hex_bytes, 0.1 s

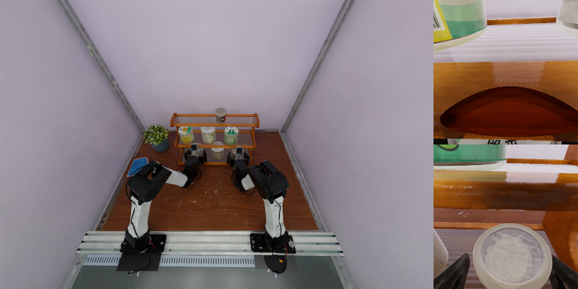R 116 718 525, 3 14 99, 100 -1 -2, 91. L -147 705 539, 3 16 99, 100 1 -3, 91. Camera 780, -2 77 64, 100 2 0

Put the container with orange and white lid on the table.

8008058028008008003A88008008008058018052C7
